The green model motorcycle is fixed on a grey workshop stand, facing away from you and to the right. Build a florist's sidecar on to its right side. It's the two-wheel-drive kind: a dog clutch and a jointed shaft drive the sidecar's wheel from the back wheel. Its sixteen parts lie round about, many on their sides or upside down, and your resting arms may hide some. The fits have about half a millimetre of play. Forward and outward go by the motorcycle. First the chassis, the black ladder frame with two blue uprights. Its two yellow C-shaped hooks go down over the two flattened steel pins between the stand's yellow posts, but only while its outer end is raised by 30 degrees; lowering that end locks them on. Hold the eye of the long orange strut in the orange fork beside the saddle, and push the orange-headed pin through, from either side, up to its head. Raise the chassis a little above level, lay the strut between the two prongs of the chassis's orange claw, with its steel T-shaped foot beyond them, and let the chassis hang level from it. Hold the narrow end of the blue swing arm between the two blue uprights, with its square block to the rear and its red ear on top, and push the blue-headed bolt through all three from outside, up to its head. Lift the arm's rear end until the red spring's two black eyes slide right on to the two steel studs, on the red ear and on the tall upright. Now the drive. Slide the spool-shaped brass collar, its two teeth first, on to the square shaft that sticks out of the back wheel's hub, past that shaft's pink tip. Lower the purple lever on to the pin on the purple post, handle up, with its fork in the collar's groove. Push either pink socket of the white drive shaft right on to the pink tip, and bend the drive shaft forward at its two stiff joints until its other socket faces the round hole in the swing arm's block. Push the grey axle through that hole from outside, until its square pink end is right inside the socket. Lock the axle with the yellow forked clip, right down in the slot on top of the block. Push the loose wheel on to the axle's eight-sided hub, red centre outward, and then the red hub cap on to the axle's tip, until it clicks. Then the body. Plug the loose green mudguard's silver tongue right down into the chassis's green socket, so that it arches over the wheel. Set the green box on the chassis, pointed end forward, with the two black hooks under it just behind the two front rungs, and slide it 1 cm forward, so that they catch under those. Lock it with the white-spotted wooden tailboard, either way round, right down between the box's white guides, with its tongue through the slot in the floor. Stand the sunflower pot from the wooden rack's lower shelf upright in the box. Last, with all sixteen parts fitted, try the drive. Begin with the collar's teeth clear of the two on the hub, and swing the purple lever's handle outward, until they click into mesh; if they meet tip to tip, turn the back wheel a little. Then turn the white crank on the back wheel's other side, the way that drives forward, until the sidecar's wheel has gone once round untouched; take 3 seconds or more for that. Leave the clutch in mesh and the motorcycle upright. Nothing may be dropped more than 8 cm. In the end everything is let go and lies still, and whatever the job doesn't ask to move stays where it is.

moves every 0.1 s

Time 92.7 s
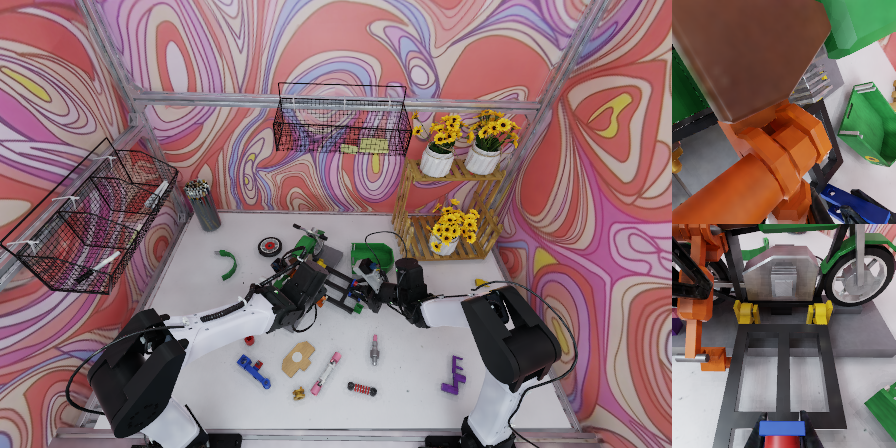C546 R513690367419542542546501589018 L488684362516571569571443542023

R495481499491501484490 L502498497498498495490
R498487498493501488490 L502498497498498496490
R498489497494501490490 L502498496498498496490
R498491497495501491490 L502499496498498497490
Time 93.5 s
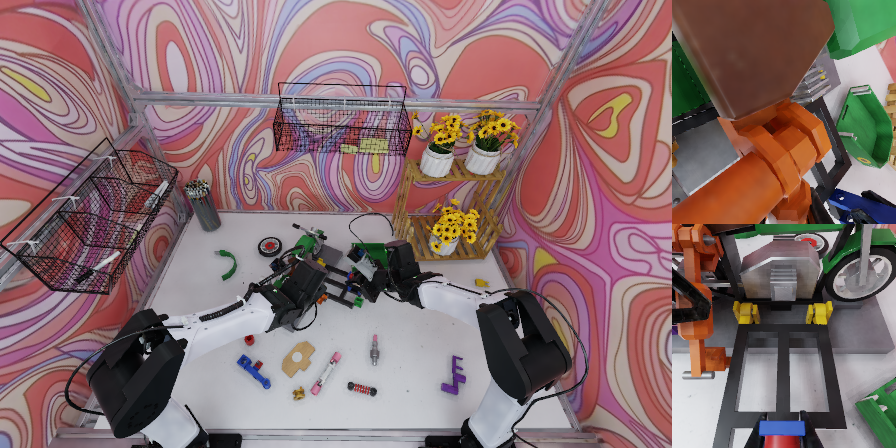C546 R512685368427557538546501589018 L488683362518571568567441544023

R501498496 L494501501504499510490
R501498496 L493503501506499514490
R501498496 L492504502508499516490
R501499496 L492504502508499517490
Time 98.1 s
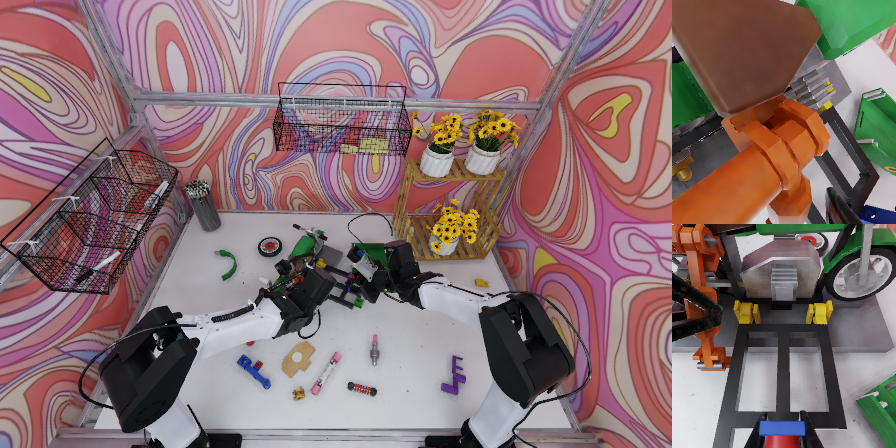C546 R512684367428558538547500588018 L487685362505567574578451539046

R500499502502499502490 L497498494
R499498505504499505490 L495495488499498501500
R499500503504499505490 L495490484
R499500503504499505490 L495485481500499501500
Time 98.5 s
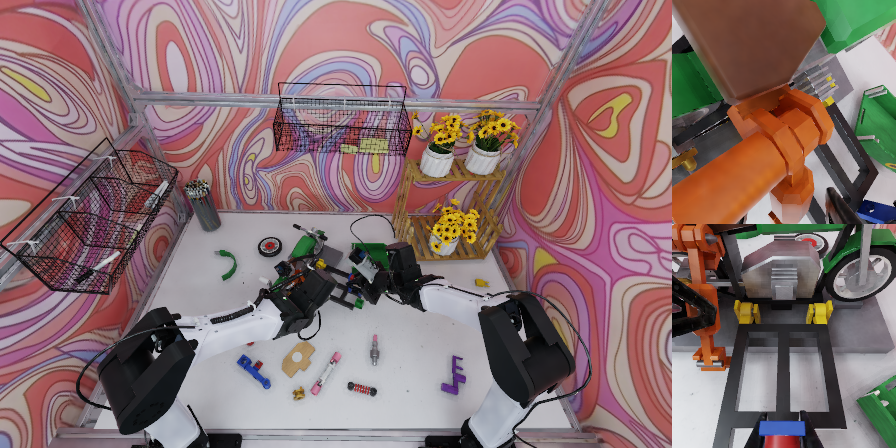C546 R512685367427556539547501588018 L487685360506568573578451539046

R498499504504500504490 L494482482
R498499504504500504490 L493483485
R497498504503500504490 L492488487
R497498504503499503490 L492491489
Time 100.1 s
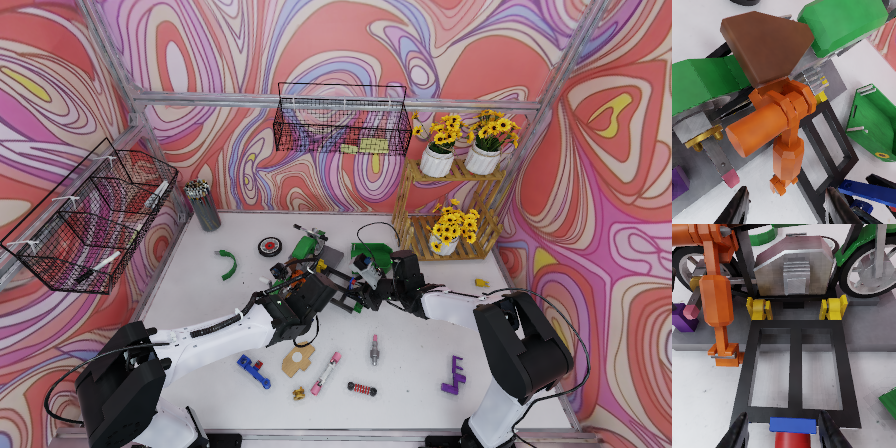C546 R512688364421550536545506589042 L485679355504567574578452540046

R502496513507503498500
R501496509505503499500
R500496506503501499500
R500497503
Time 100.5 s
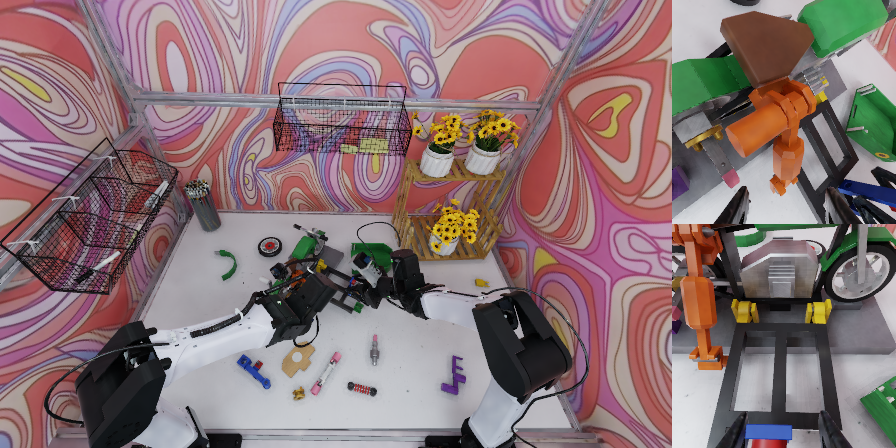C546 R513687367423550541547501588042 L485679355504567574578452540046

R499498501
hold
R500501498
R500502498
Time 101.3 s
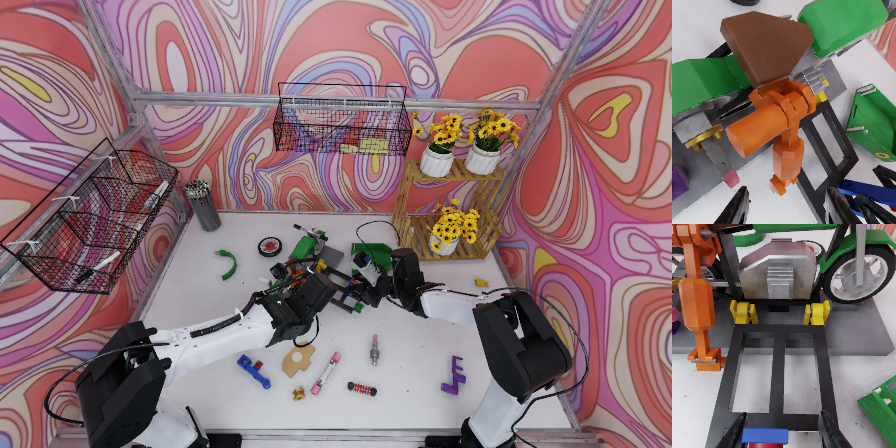C546 R513687367424550540547501588042 L485679355504567574578452540046

R504498495
R509496491499498500500
R519488487499499501500
R529479484501500501500
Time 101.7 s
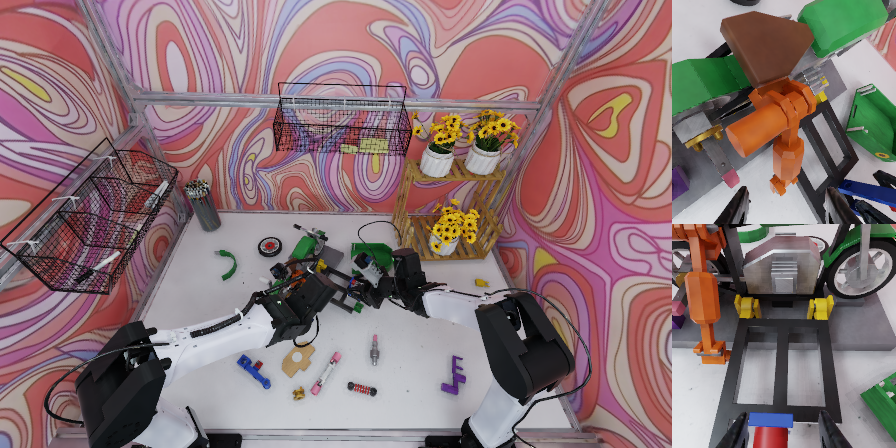C546 R515687365424551539546502589042 L485679355504567574578452540046

R525479487
R514487490
R504499491
R501505490
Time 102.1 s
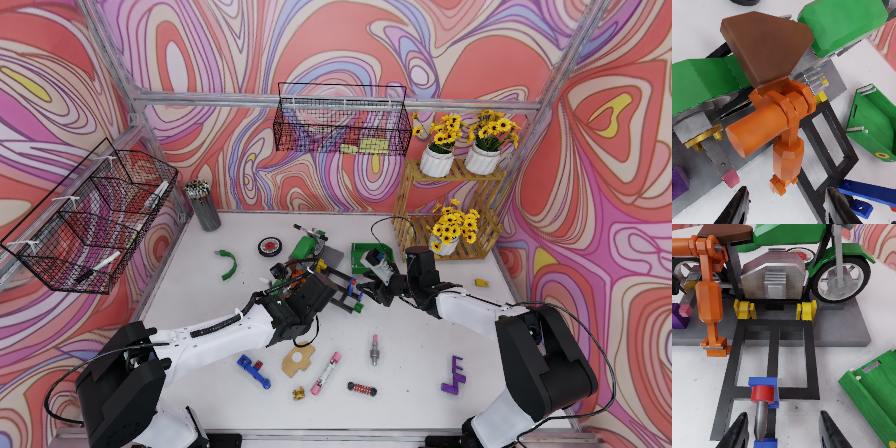C546 R520681365424549542548500588042 L485679355504567574578452540046

R502503492
R502503492
R501501494
R501498497
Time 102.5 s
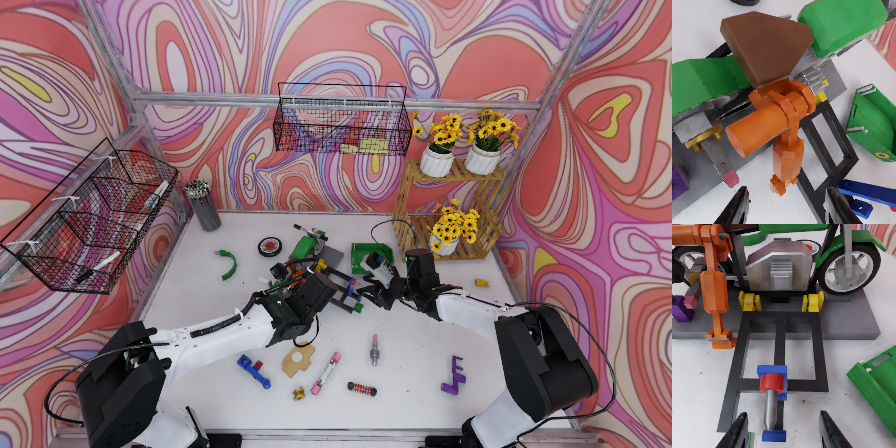C546 R520683363423551540547501588042 L485679355504567574578452540046

R500496499
R500496500
hold
hold
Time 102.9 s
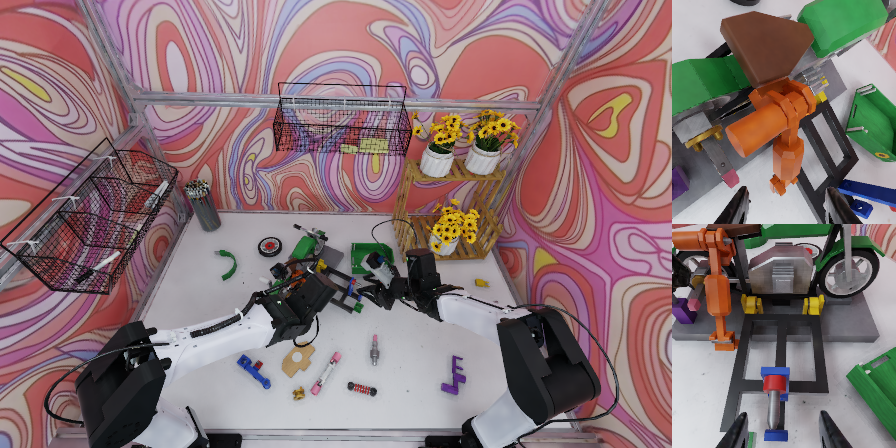C546 R520682363423550540547501588042 L485679355504567574578452540046

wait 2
R506502494499501499495 L505490503499502500500
R512503488497501497495 L510479506498504502500
R511502482497501496500 L502469502496506504500
R508499480498501496500 L489470495492508509500
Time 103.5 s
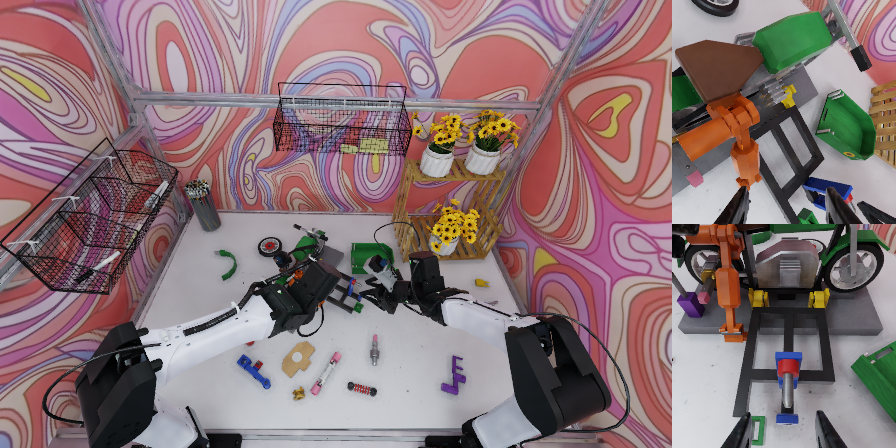C546 R522681359424551539547501588037 L490668357509565575577448536046

R505501480498501495500 L477480487489510513500
R498506475496502493500 L464485482488510514500
R489509468494503490500 L457487478489511514500
R485512462492503489500 L455491475489511514500
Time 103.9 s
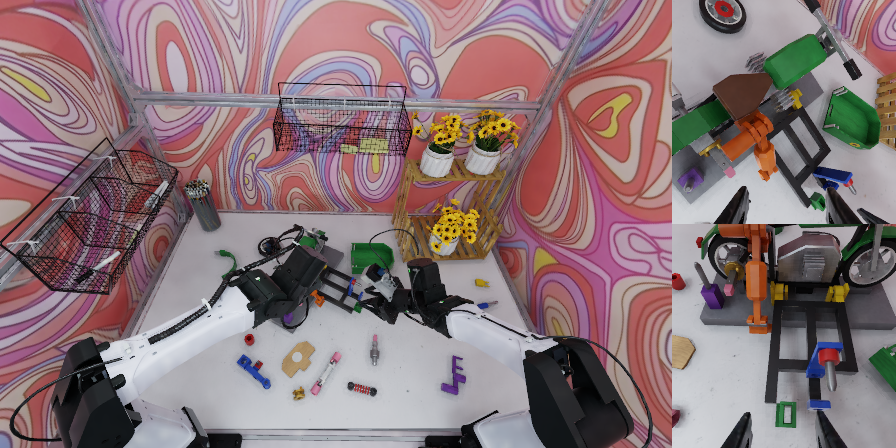C546 R520680350426555538545500589037 L481659354509570571584456533046

R483514463491505488500 L455495474488512514500
R484516467490507487500 L455499474488512513500
R482518468490509486500 L455500474488513513500
R481517470490510486500 L456502473488513512500
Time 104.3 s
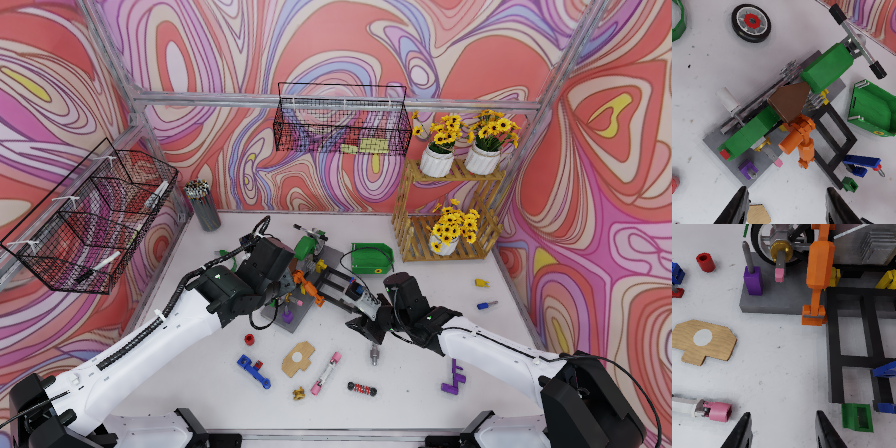C546 R511684336432566532544501590037 L467655349508575565589465529046

R480514474492510487500 L457505472488514512500
R478509478493510487500 L457508471488514512500
R474506482494511488500 L458511470488514512500
R472509482494511487500 L458514469487514512500
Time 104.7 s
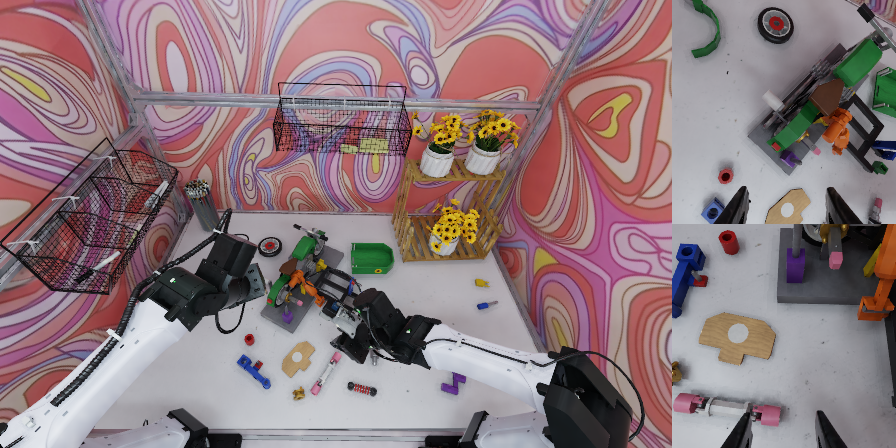C546 R501686325440575528545502589037 L453651343507579561594473523046

R473512481493511487500 L459517469486515512500
R473513482493510486500 L460521469485515512500
R472513483494510486500 L461522468485516512500
R471512482494510487500 L463523468486516511500
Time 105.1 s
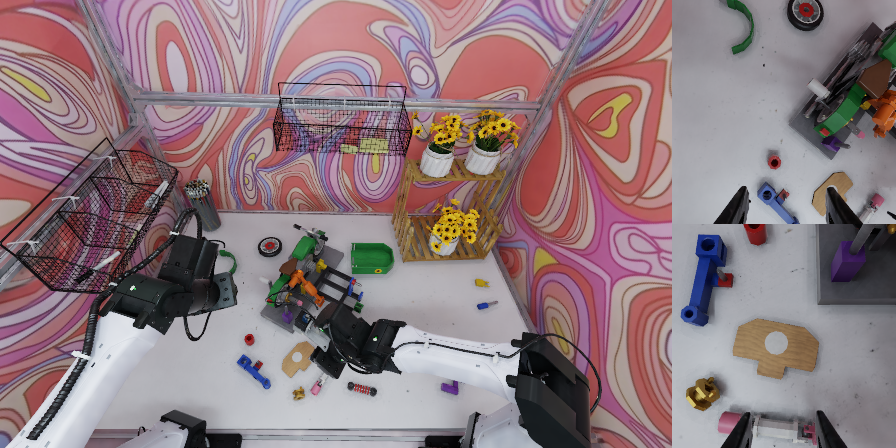C546 R489689317450583524548504588037 L439652337504584554597484518046

R471513482495509486500 L464524468486516510500
R471514482495509486500 L466526468486517509500
R470514483495509486500 L467527469486517509500
R470515485495508485500 L470530470487516507500
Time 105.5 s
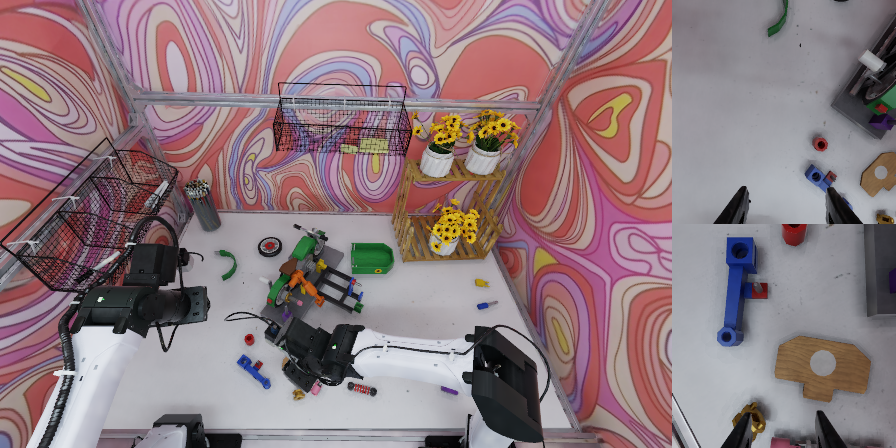C546 R478691311458588520550504586037 L426656331499588548599494512046

R470516486495508485500 L474533471489515505500
R473516488495508485500 L478533473490514504500
R485515491497507487500 L487526479493513502500
R490515496498506488500 L497517487495512500500
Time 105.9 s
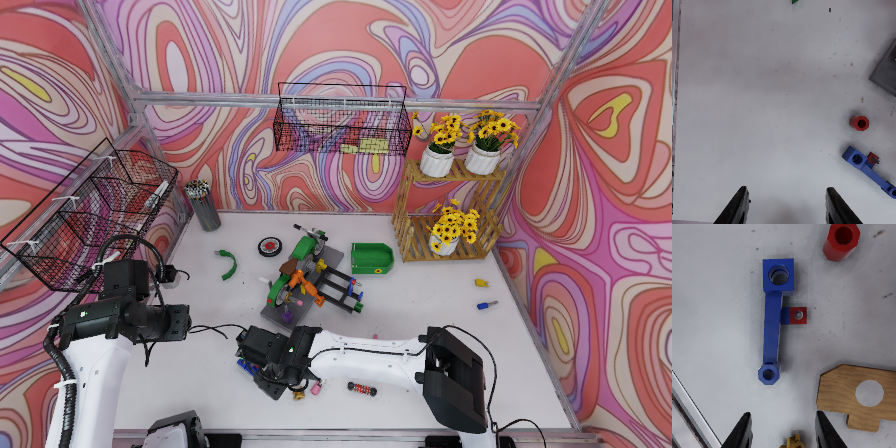C546 R465693306467593515554505584037 L415663324497591541600501505046

R493515501499505490500 L504512493496510499500
R489514503500504491500 L507510495496507498500
R491514502500503492500 L506510494496504497500
R493513501500503492500 L506510494496503497500
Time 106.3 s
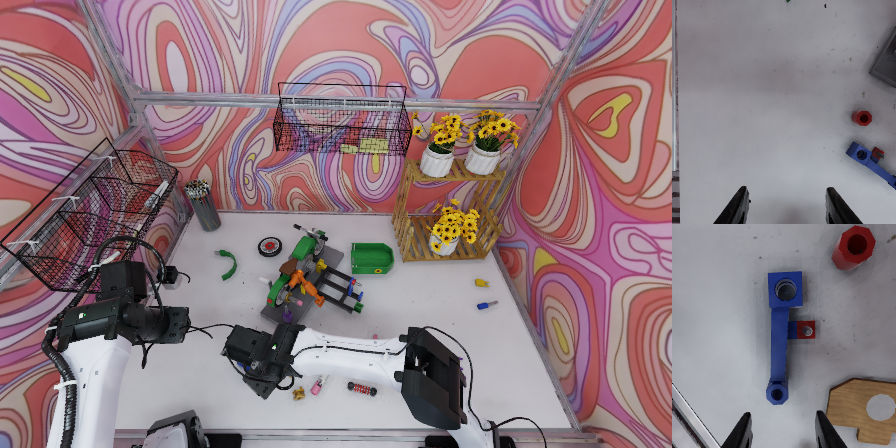C546 R461695307472595514556504583037 L415663324498591541600502500046

R495512500501503493500 L505510494496503497500
R495512500501502494500 L505509495496502497500
R496512500501502494500 L503506496497501498500
R495513501501502494500 L501503498
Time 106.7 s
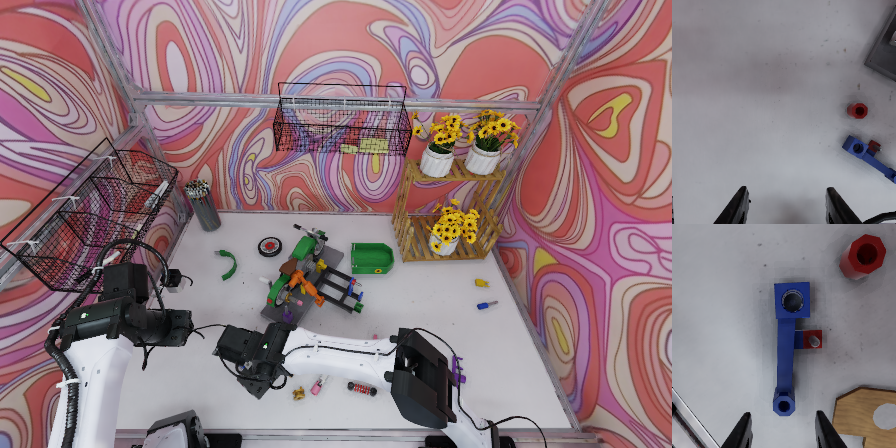C546 R458695307473595513556504583037 L417665323501592539600500497046

R495512501501502494500 L500502499
R498512500501502494500
R501511499501502494500
R503511499501502495500
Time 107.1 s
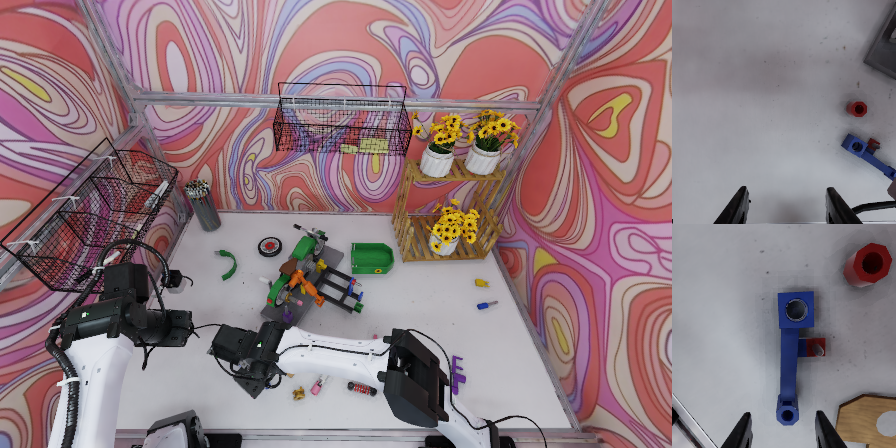C546 R457696307475596513556504583037 L417666323501592538600500497046

R503510500501502495500
R502510500501502496500
R502510500502502496500
R502509500502502496500
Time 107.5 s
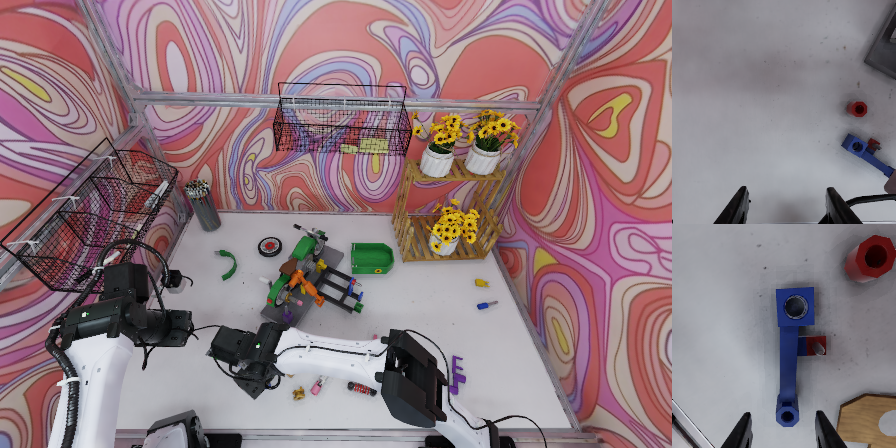C546 R457697307477596513557502582037 L417666323501593538600500498046

R501506500502501497500
R500502502
R500499503
R500499502
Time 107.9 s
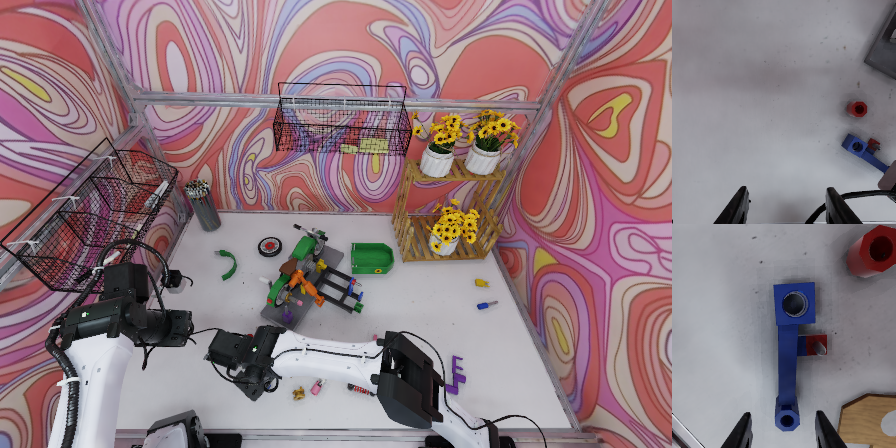C546 R457699307479597515558500582037 L417666323501593538600500498046

hold
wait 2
R496505503499500502500
R492510506
R492511506499501502500
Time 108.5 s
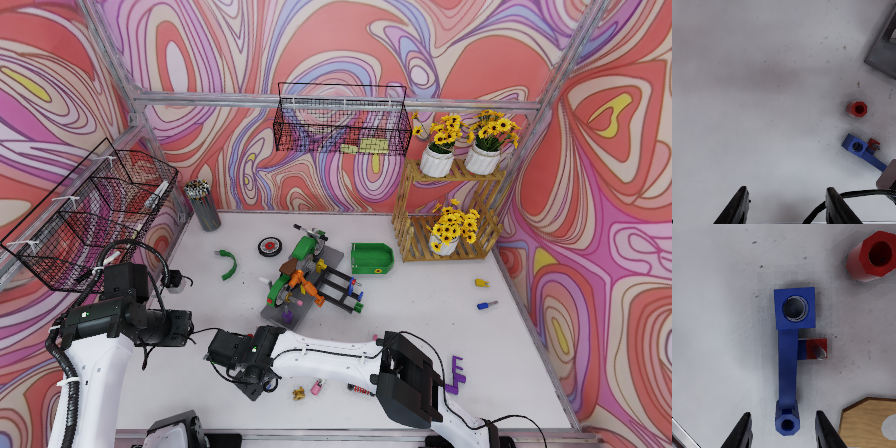C546 R456700307479597515558500582037 L417666323501593538600500498046

R492515504
R494513504
R494511504
R494510504
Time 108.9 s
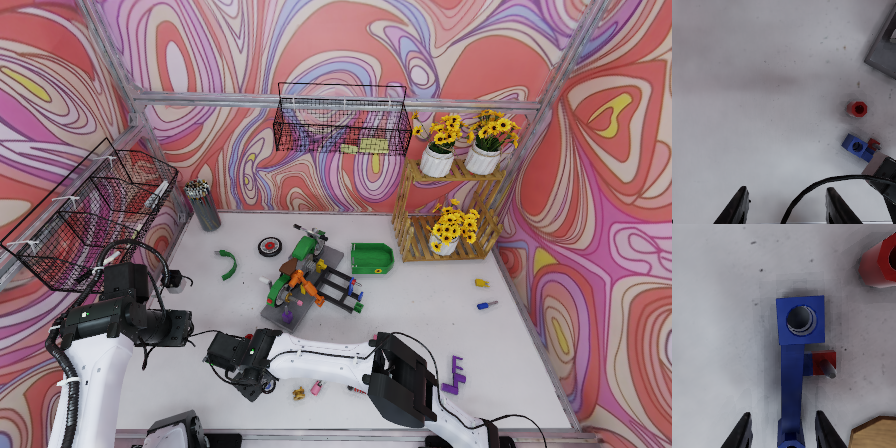C546 R455703308478596515558500582037 L417666323501593538600500498046

R496509504
R499511503
R500512503
R501513503499500499500
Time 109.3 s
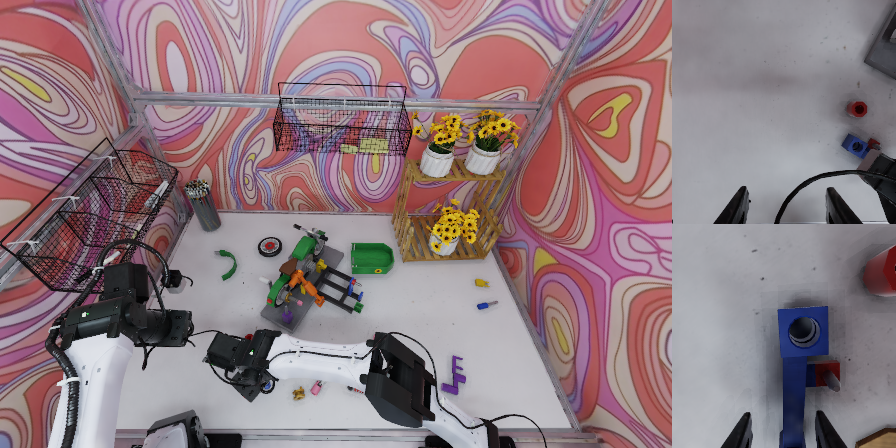C546 R454704308477596516558500582037 L417666323501593538600500498046

R503514502
R504512502
R503509502
R503506502
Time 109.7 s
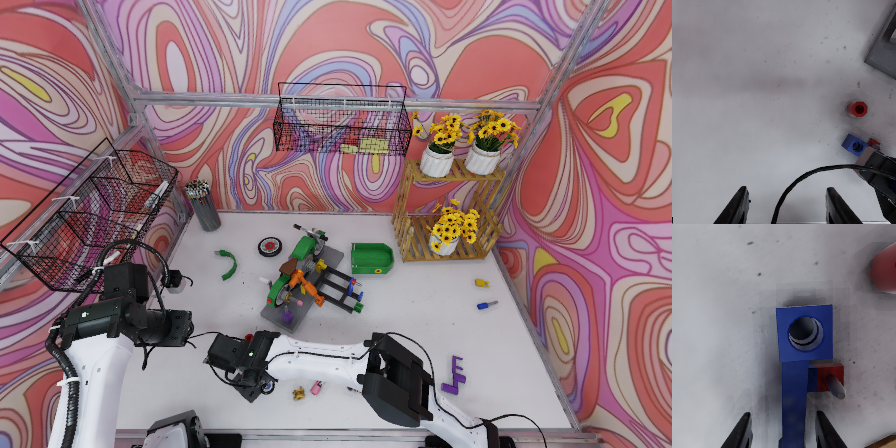C546 R454706308478596515558500582037 L417666323501593538600500498046

R503506502
R503506502
R503506502
R502504501
R500502499
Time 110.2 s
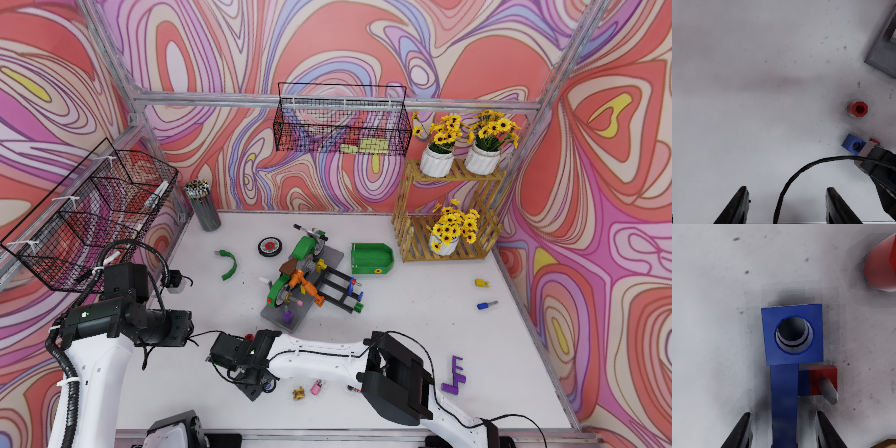C546 R455707309479597515559500581037 L417666323501593538600500498046

R500501498
R500501498
R500501499
hold
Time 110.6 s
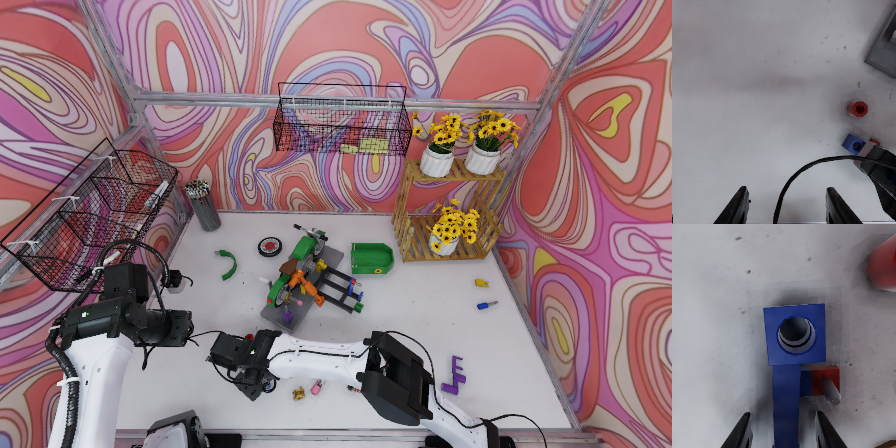C546 R455707309479597515558501581037 L417666323501593538600500498046

R500501499500500500463
R500500499500500500463
R500500500500500500485
R500501500500500500489
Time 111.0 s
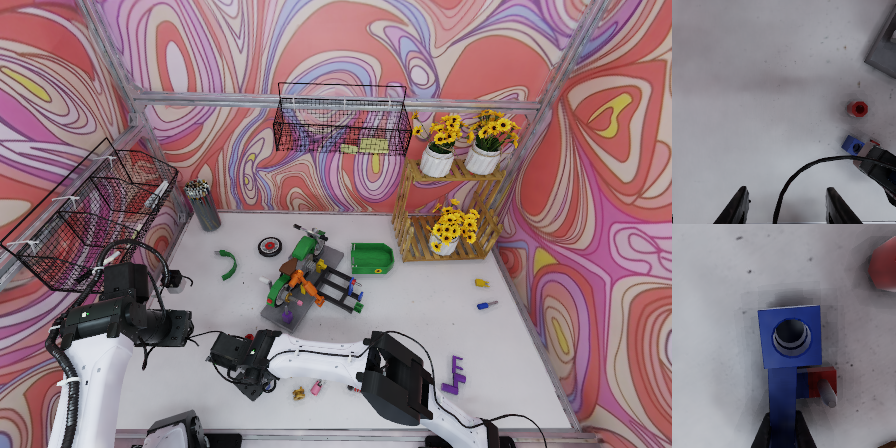C546 R455707309479597514558501581012 L417666323501593538600500498046

R500500500500500500489
R500500500500500500489
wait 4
R500490500 L500500500500500500496
R501480500
R506475503504497501490
R510469506508494503490
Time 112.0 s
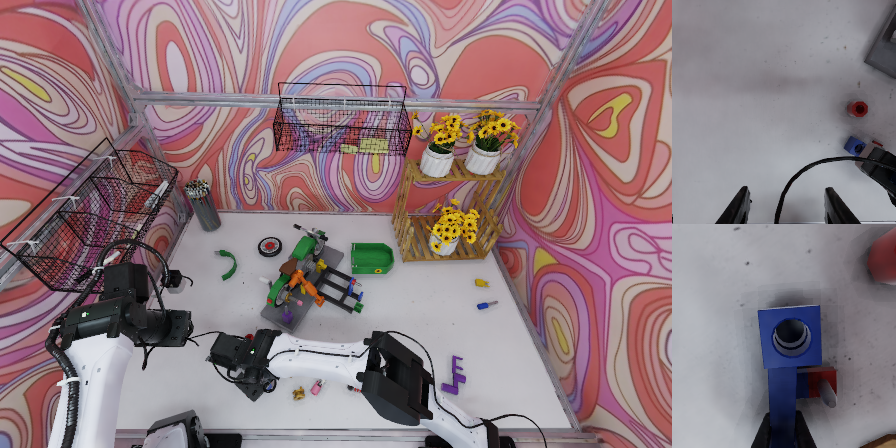C546 R456707309480597514557499582012 L417666323501593538600500498044

R514467510514490505490
R516462514519487507490
R511459518523485510490
R506458521525484513490
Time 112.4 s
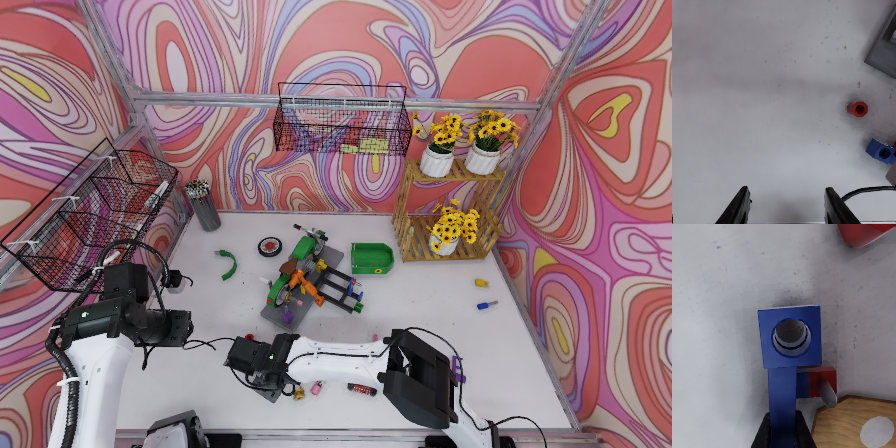C546 R466705310479595523546488588012 L417666323501593538600500498044

R504458522526484514490
R503459522527484514490
R502459522527484514490
R502458523527484514490
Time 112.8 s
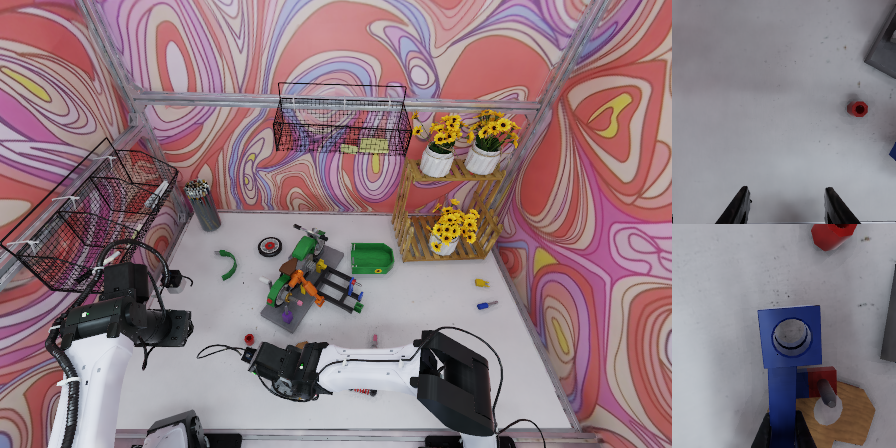C546 R472701313469588537530472591012 L417666323501593538600500498044

R502458523527484515490
R502457524527484515490
R502456524527484515490 L510495504500503499500
R501455523527484515490 L519490509500507498500
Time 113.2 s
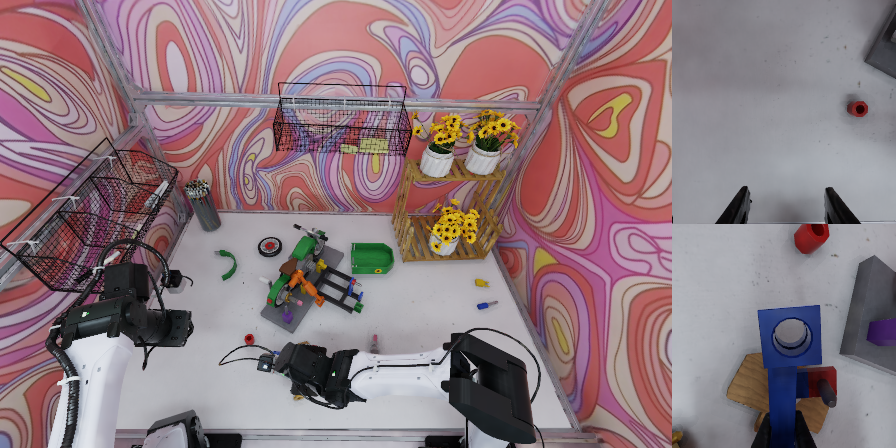C546 R479699317457578547516456588012 L417666323502593537600500496044

R498456521525485515490 L532489510500510497500
R497456518523487515490 L541487509501511496500
R495457517522488515490 L545489505501511496500
R492460512516491513490 L531491502501506496500
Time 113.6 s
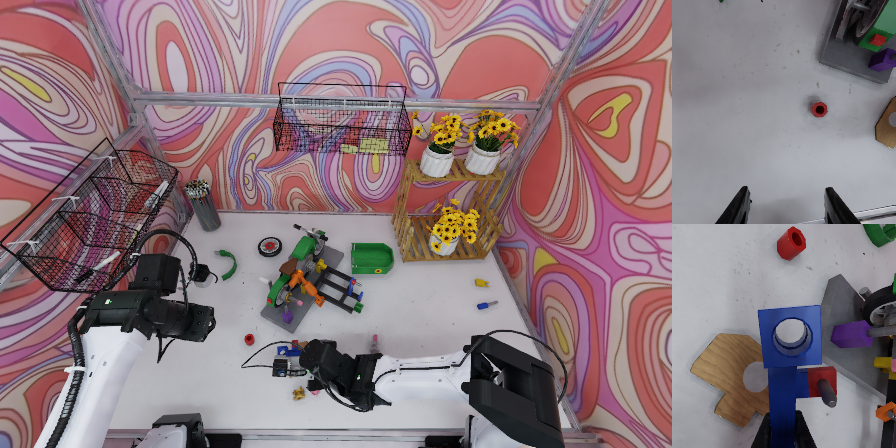C546 R483696321447567553506441581012 L431664325511593536598496480044

R493461511515491513490 L530492502500505496500
R494461511516490513490 L534493503500506496500
R500463511517489513490 L544492504501509496500
R497465509514492512490 L532492504501506496500
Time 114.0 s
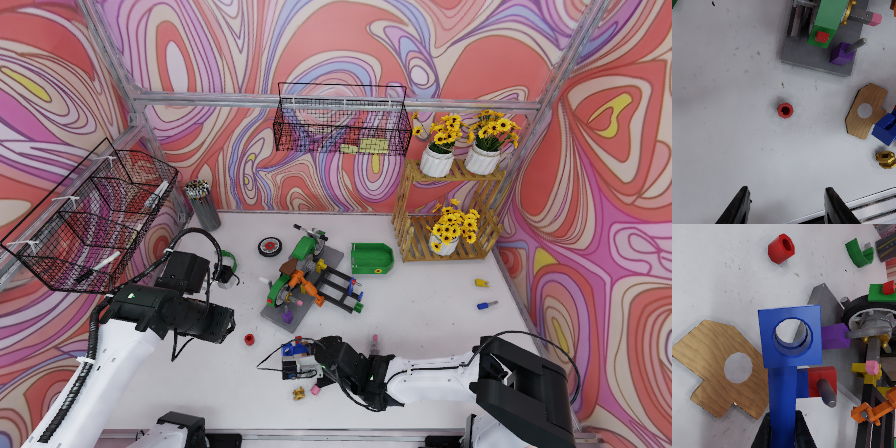C546 R486694324441559555500433574012 L442665324517593531595493469044

R496463509514491513490 L531491506502505496500
R496461509515490514490 L535490507503506495500
R500462510517489514490 L546490507503510495500
R498463508514492513490 L535490507503506495500
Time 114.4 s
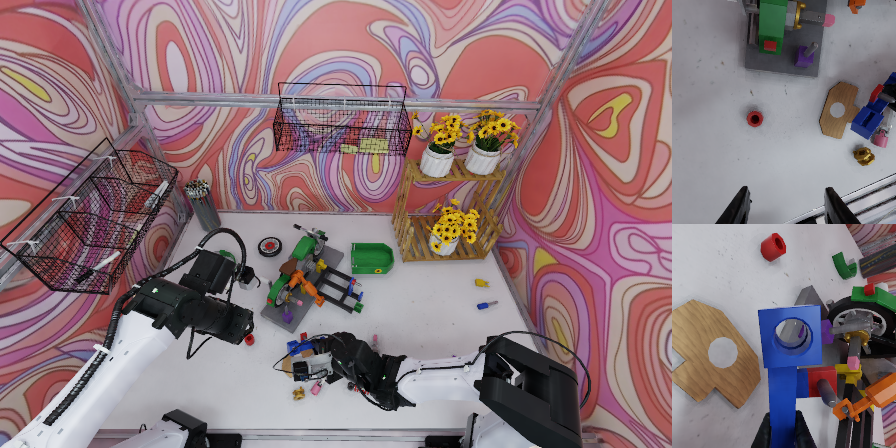C546 R489693326435552555497426567012 L452665324522593528591491460044

R496461507515490513490 L535491508503506495500
R496459507516489513490 L539491507503507494500
R501460508517488513490 L548491506503510494500
R499463507515491512490 L537491506503507494500
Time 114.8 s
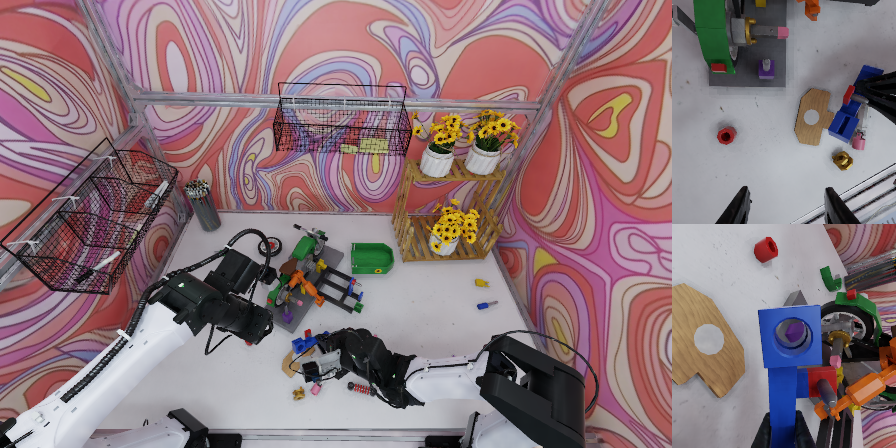C546 R492691328429545554494420559012 L463665325526593525587489452044

R498462505515490513490 L537491506503507493500
R498461506517489513490 L541491504503509493500
R502462507518487513490 L551491503503512492500
R500464506515490512490 L541491503502509493500
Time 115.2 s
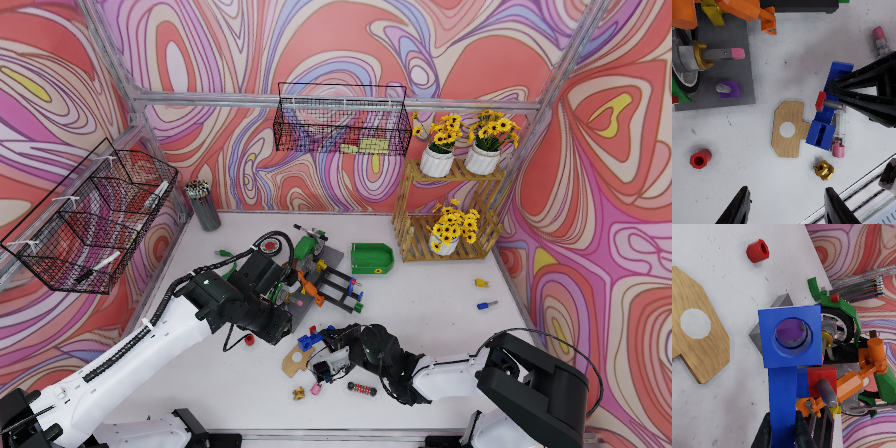C546 R495688331423537552492414550012 L474666325531592522581487443044

R498464504516489512490 L540492502502507493500
R498466502516489511490 L539493500502505493500
R500469502516489510490 L542494498502506494500
R502473504514490509490 L538495499502504494500
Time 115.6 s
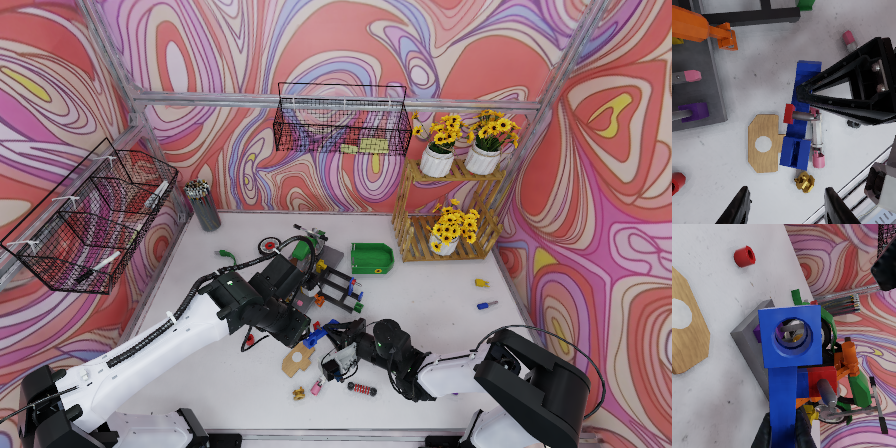C546 R497685332417528549492409540012 L484668323535592519576484437044

R499475502512492508490 L529492502502502494500
R500474503511492508490 L520490504503501495500
R501475504510493507490 L514489504503500495500
R503476506509494507490 L511489503502500496500
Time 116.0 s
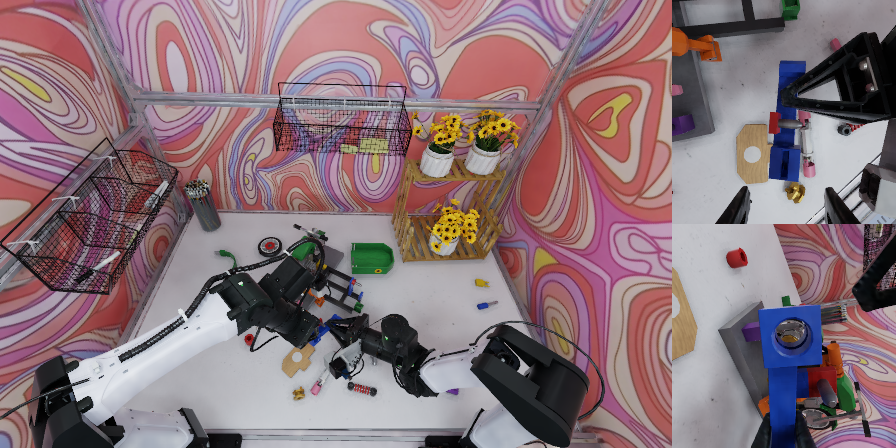C546 R498682334414523546493406534012 L488668323536591519576483437044

R503478505508495506490 L509490502502500497500
R502479504507495506490 L509491502502500497500
R502480504507495506490 L509491501502501497500
R502480504507496506490 L507493501
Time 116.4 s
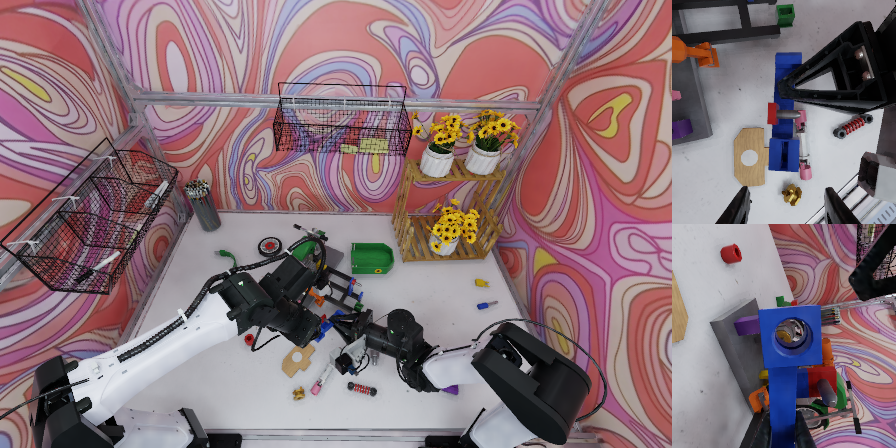C546 R500681336413521544493405531012 L489666324538590520575483436044

R501480504507496505490 L504496501
R499481502506497505490 L502498501
R498481501506497505490
R497482501505498505490
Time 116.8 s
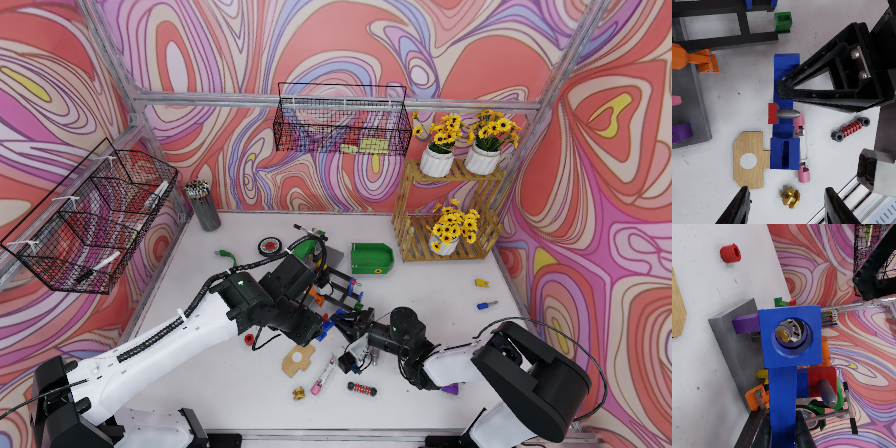C546 R501681336412520542493405529012 L490666324539590521575482436044

R497482501505498505490
R498482501504499505490
R498483502504499505490
R498484502504500504490
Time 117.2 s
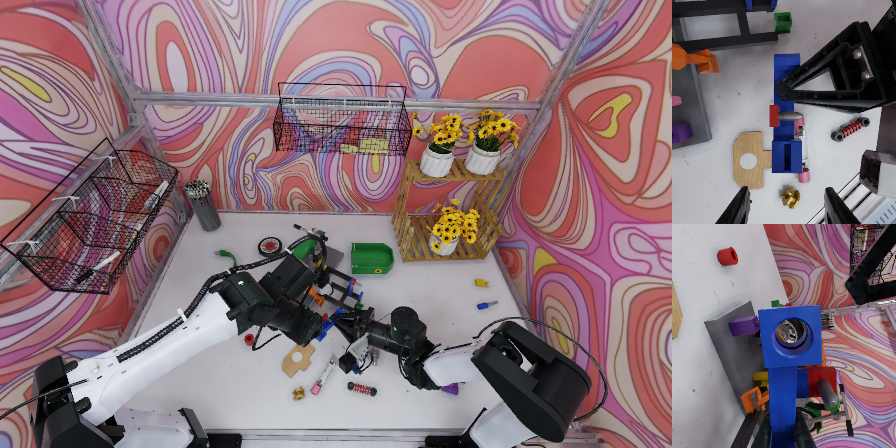C546 R501679336411518542494404528012 L490666324539590521575482436044

R498486502503500503490
R498489502502500503490
R498490501502500502490
R499493501
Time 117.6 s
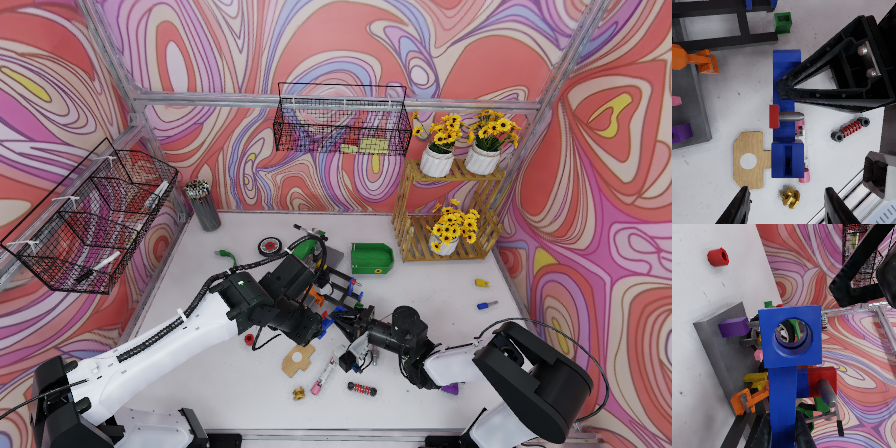C546 R500677337410515542496403525012 L490666324539590521575482436044

R499496501
hold
hold
R500502500
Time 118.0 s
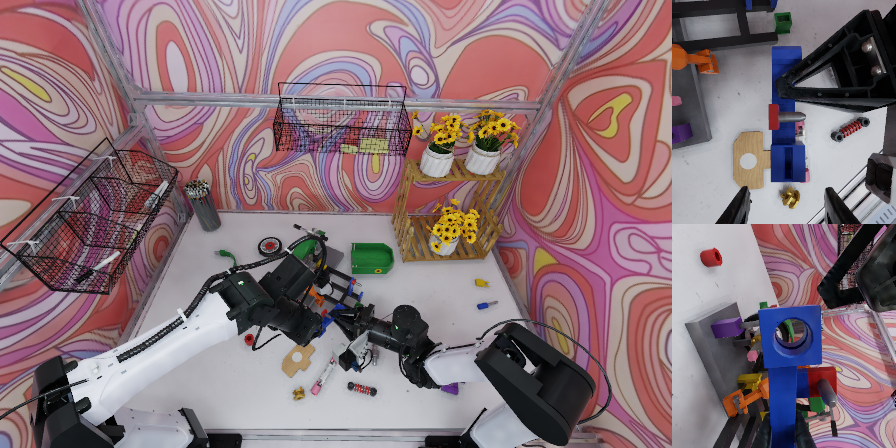C546 R500676337410514542496403524012 L490666324539590521575482436044

R501502500
R501502500
R500502500
R500502499
R500502500
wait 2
